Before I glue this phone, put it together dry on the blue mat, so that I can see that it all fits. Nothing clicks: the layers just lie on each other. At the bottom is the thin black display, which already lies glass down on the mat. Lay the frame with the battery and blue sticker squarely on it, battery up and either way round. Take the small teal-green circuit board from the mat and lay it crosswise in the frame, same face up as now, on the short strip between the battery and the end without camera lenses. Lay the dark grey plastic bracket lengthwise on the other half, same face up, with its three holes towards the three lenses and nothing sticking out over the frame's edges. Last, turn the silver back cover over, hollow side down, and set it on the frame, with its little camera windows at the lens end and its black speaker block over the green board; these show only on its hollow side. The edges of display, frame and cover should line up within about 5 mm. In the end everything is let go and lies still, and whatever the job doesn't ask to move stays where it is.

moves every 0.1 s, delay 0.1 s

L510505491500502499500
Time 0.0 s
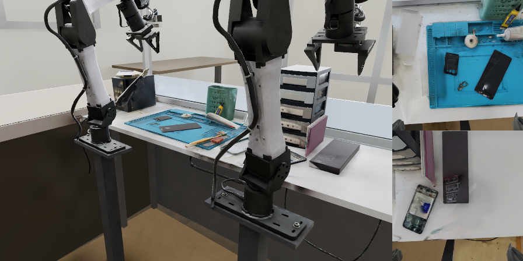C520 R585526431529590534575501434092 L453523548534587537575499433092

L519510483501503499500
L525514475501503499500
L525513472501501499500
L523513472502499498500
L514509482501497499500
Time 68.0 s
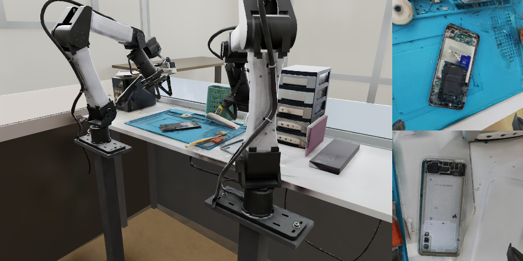C520 R538574474528592528570501428092 L468566534552585502555468422091

R493521509499505499500 L503483501502500494500
R495519511500505498500 L503483501502500494500
R494520511499504498500 L503483502502500495500
R495517510500503498500 L503484502501500495500
R497509509501503499500 L503484502501500495500
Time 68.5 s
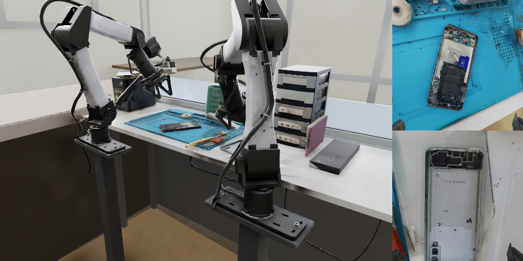C520 R535583478528593524567499426092 L468566534553585502554468422091

R500507507502502498500 L503484502502500495500
R501507507 L503484502502500495500
R502509505 L503484502502500495500
R504512502 L503484502502500495500
R504513500 L503484502501500495500
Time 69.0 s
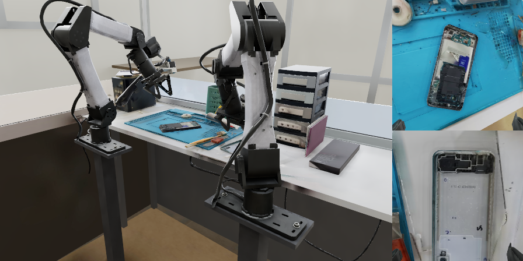C520 R534585481528592527566502425092 L468565534553585502554468422091

R505515498498501498500 L502487501501500496500
R505513497497501498500 L502491500501500497500
R505511496497501498500 L501494499
R504508496498501498500 L501495500
R504507497 L501495500
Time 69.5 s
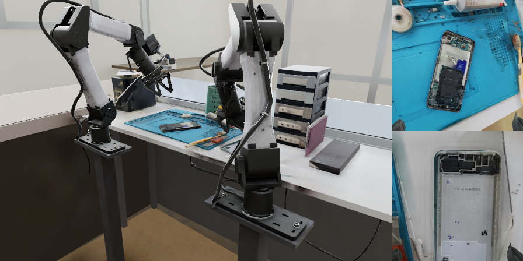C520 R534587482528592527566502425092 L469563534556583503554467422091

R504507497 L501496500
R504507497 L501496500
R504507496 L501496500
R504507497 L501496500
R504506496 L501496500
R504506497 L501496500
R504505497 L500496500
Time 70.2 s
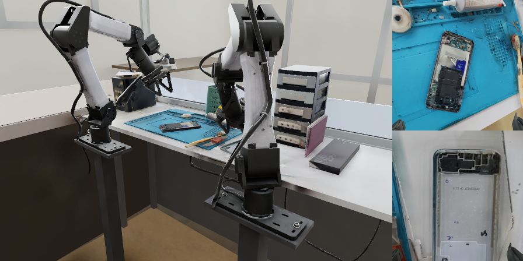C520 R534588481528592527566502425092 L469563534556583503553467422091

R504505497 L500497500
R504505497
R504505497
R504505498
R503504498
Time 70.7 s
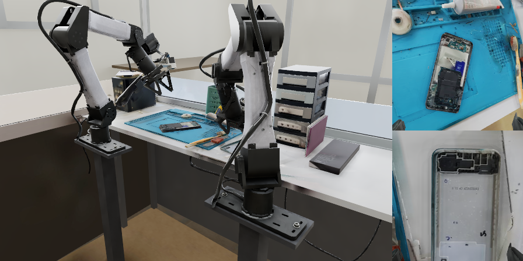C520 R534588481529592526566501425092 L469562534557582504553467422092

R502502499
R502501499
hold
hold
hold
R502501499
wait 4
R503506500500501501500
R505511500
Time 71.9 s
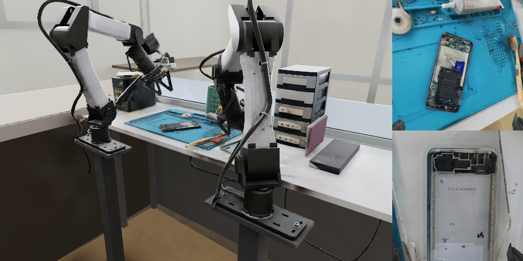C520 R535589481530592526566500425092 L469562534557582503553467422092

R506512499498501502500
R503511499
R501509500
R499509501
R498507499
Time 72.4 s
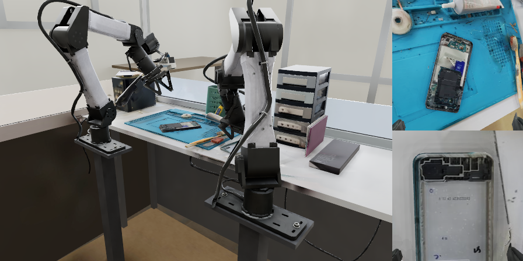C520 R538593481531592525563500423092 L469562534557582503553467422092

R497507499
R496508500
R497506500500499501500
R498503499
R498501499
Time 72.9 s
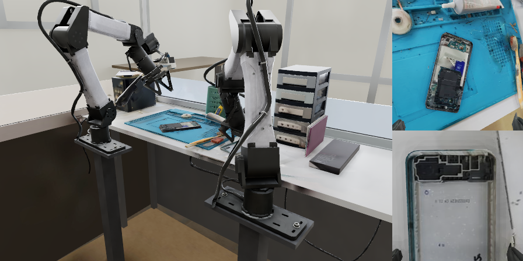C520 R538596481531592524563499423092 L469562534557582503553467422092

hold
hold
R498499501
hold
R498499501
R498499501
R498499501
R498499501
hold
R498499501
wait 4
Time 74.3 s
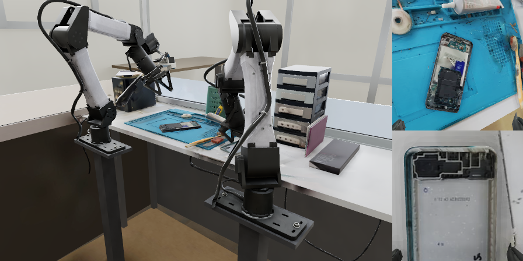C520 R538596481530592524564500423092 L469562534557582503553467422092

hold
R500499500
R500500500
R500500500500500500495
R500500500500500500495
R500500500500500500492
R500500500500500500492
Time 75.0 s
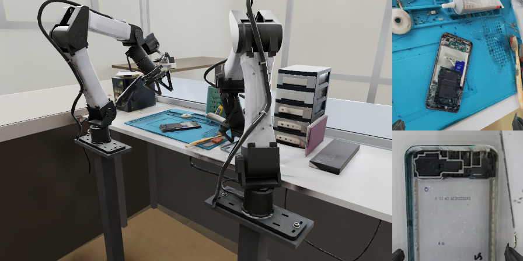C520 R538596481529592524564500423086 L469562534557582503553467422092

R500500500500500500492
R500500500500500500492
R500500500500500500492
R500500500500500500492
R500500500500500500492
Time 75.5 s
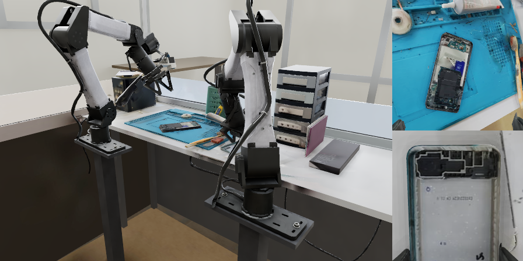C520 R538596481529592524564500423075 L469562534557582503553467422092

R500500500500500500495
R500500500500500500506
hold
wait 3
R500491504502500500500 L501500500499498496500
R500482509504500500500 L502500500498495493500
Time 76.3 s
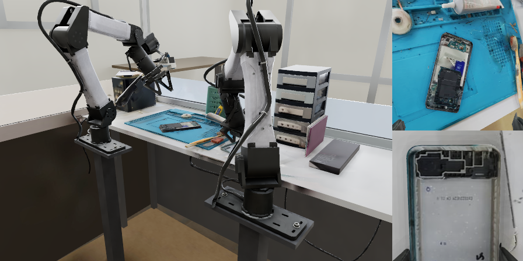C520 R538596481529592524564500423075 L469562534557582504553467422092

R500475509504500500500 L506500495495492487500
R500467509505500500500 L507504488490490484500
R500458509505500500500 L511505482486490482500
R500449509506500500500 L515504479484491480500
R496445512513500506500 L519504474481492480500
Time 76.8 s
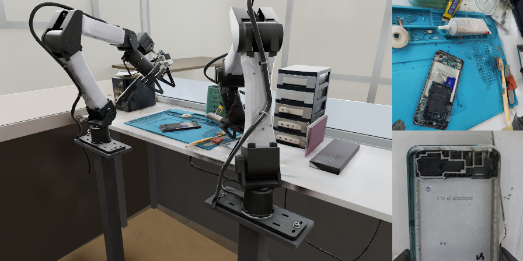C520 R538591480530593521564497423075 L472559534572569510554455429092

R494446513520499512500 L521505470479494481500
R490451511522499516500 L524505466476496482500
R485460507521498517500 L525505465475498482500
R480473501518497518500 L525506465473499484500
R478478500517497519500 L525508464471501485500
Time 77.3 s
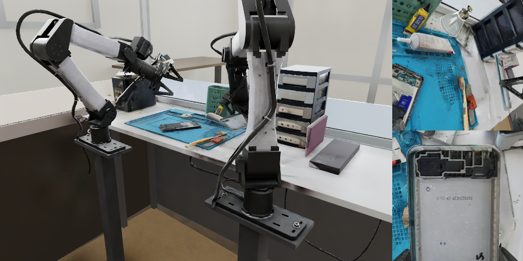C520 R536573485516588545563526427075 L482555526589546506540430440092

R478479500517497520500 L524509464470503487500
R478478500518498521500 L523510465470504489500
R477479500518498521500 L523512467469506492500
R476480499517497521500 L522516468469507494500
R476481499516497521500 L520517471469509496500
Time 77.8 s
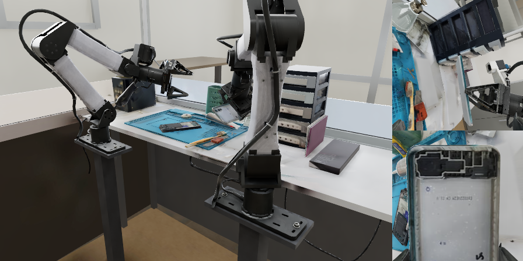C520 R528566487494573568555560441075 L496551514598518490513409460092

R477482499516497521500 L518518472470511497500
R477482499516497522500 L515518475471513498500
R477484498516497522500 L512519476471515500500
R477485497516497522500 L507520479473516503500
R478487496515497522500 L504520481475516504500
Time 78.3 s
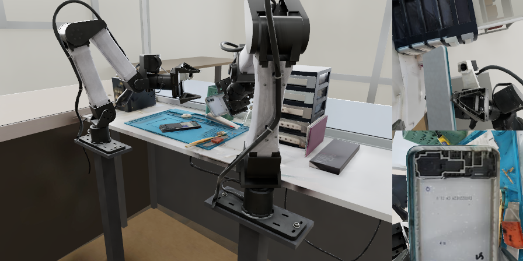C520 R522561490478550584541583461075 L504550508597500474496402483092

R479489495512497520500 L506517482482512505500
R481492495509497517500 L509516484487507507500
R484495495506497514500 L511509486493504505500
R485498496504496511500 L512505491497502502500
R486503496501496508500 L509506495
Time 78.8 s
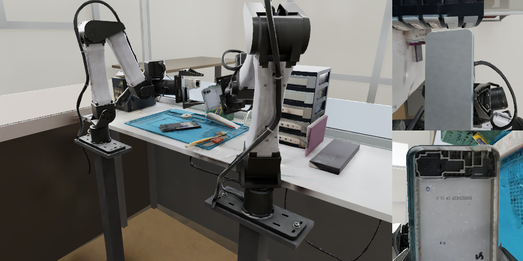C520 R518555490471527592523595479075 L507553503593497462497400500092

R485504497503496509500 L506507498
R484501498506496511500 L504505500
R483503497506496512500 L504505500
R485507496502496510500 L504505500
R486507496503496511500 L504505500
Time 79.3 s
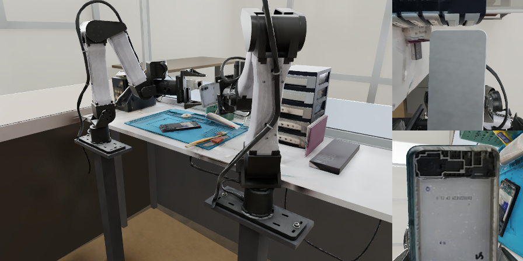C520 R516554491467512594513599492075 L508553502592498461498400501092

R487503497506496512500 L504505500
R488506497503496510500 L504506500
R490510496497496506500 L504506500
R491506496497496504500 L503504500
R491502496499496502500 L502503500
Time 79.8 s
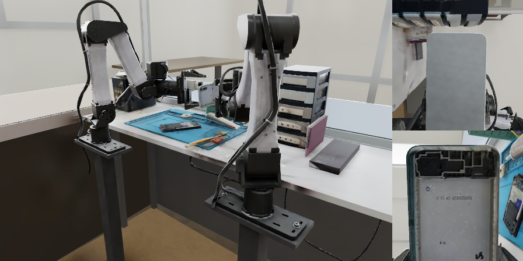C520 R515554491465502594503600499075 L508554502592498461499400502092

R491502496499497502500 L502502500
R492503497499497501500 L502503500
R492503497499497501500 L501502500
R492502497499497501500 L501502500
R492502497499497501500 L501503500
R492502497499497501500 L502502500
R492502497499497501500 L502503500
R492502497499497501500 L501502500
R493502497 L501503500
R495502498 L502502500
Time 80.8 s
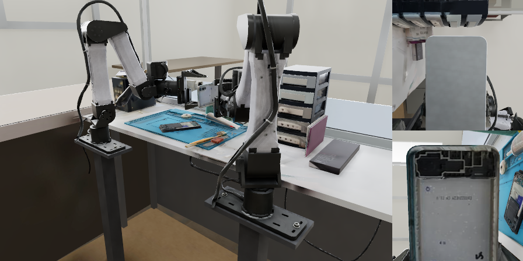C520 R513554491464502593502600498075 L508554502592498462499400502092

R498502498 L501503500
R498501499 L501503500
R499501499 L501503500
L502503500
L501503500
L501502500
L501502499
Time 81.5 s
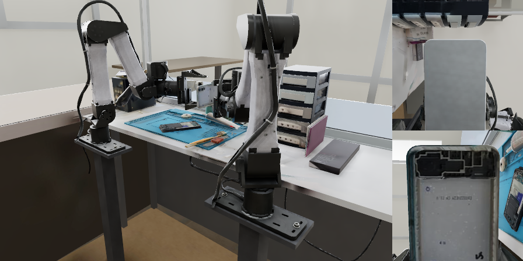C520 R513555490463503593502600498075 L508554502592498462499400502092

L501502499
L501502499
L501502500
L501502500
L509503496
L516504494
L516503495
L515502497
L513502498
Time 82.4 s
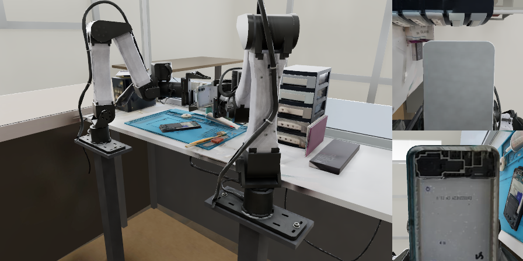C520 R512555490462503593502600498075 L512555500592499461500400502092

L512503498500498500500
L510503499
L509501498
L510500498
L509500498
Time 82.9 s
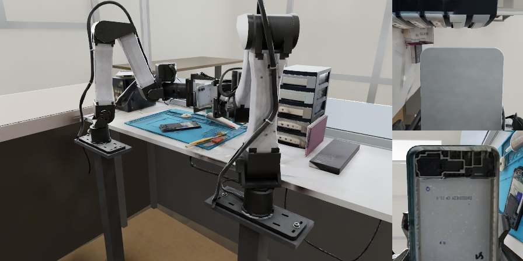C520 R512555490462503593502600498075 L517555498592498462499400503092

L506500500
L503500501
L502501501
hold
hold
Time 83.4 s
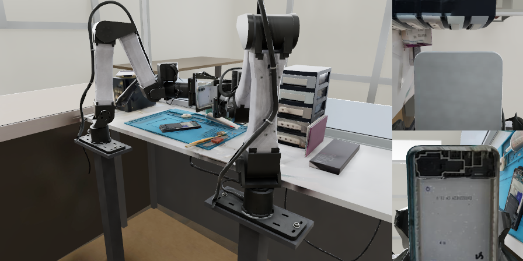C520 R512555490462503593502600498075 L518555498593498462499400502092

hold
hold
hold
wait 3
L500500500500500500495
L500500500500500500495
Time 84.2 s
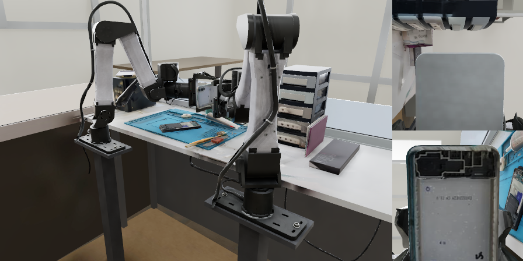C520 R512555490462503593502600498075 L518555498593499463500400503091

L500500500500500500492
L500500500500500500492
L500500500500500500492
L500500500500500500492
L500500500500500500492
